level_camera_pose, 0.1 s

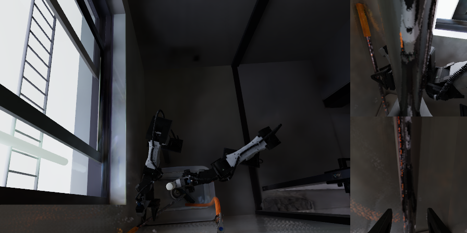R -127 1320 -63, 4 26 -96, -95 31 4, 47. L -10 1179 86, -95 24 -21, -24 -8 97, 16. Camera 2117, 0 94 34, 100 0 0
R468830234504526404405531504047 L498795271405524479476492597016

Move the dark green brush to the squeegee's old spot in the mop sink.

R468830232502526403405531506047 L497795271405525480477492597000
